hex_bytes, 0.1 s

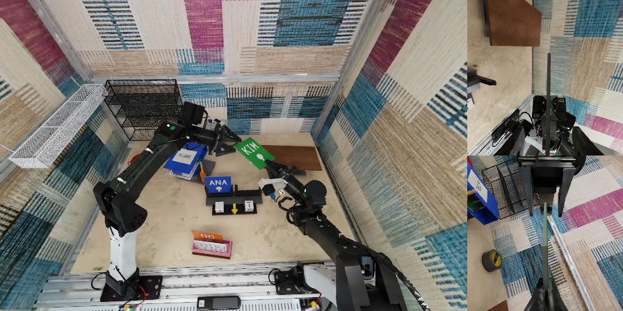R 118 513 404, -68 -20 71, 36 -93 7, 4. L 4 473 456, 92 39 4, 38 -92 10, 50. Camera 784, -1 76 65, 100 1 0

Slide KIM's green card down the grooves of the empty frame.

7FB7FB7FD800800800FFF7FE7FB8058067F97FE7C6
